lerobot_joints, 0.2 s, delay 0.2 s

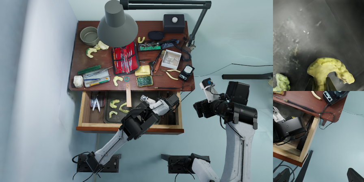R joints -17 71 68 -66 -14 -34, 268 -264 190, 40 14 -91, 35 -94 0, 85. L joints -50 147 93 -35 -23 -108, 333 -62 -135, 31 24 -92, 83 -55 13, 19. Camera 72 25 916, 33 2 -94, 1 -100 -1
{"right_j1.pos": -16.7, "right_j2.pos": 71.3, "right_j3.pos": 68.2, "right_j4.pos": -66.4, "right_j5.pos": -14.5, "right_j6.pos": -34.3, "right_grip.pos": 90, "left_j1.pos": -50.1, "left_j2.pos": 147.2, "left_j3.pos": 92.9, "left_j4.pos": -34.9, "left_j5.pos": -23.3, "left_j6.pos": -108.0, "left_grip.pos": 20}

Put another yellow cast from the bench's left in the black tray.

{"right_j1.pos": -16.7, "right_j2.pos": 71.3, "right_j3.pos": 68.2, "right_j4.pos": -66.4, "right_j5.pos": -14.5, "right_j6.pos": -34.3, "right_grip.pos": 90, "left_j1.pos": -50.4, "left_j2.pos": 147.6, "left_j3.pos": 93.2, "left_j4.pos": -35.6, "left_j5.pos": -26.0, "left_j6.pos": -109.1, "left_grip.pos": 0}
